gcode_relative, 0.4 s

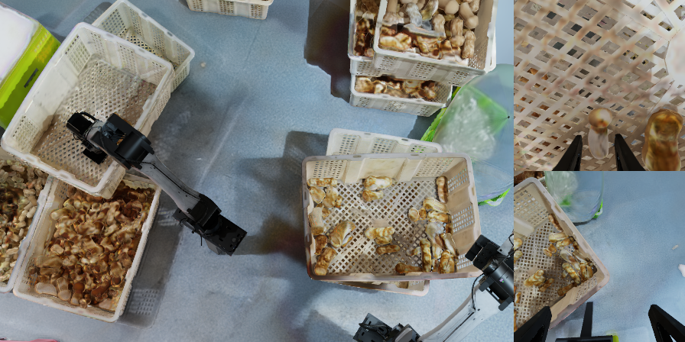R 279 -362 679, 46 -2 -89, -3 -100 1, 94. L 24 761 236, 1 19 -98, 100 -1 1, 32. Camera -241 -17 2209, 24 16 -96, 56 -83 0

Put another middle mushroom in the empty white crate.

T1 G91 G1 X0.0 Y0.0 Z0.0 A0.0 B0.0 C0.0 S94.6
T2 G91 G1 X3.0 Y-5.7 Z39.9 A-0.3 B0.0 C-0.1 S32.9
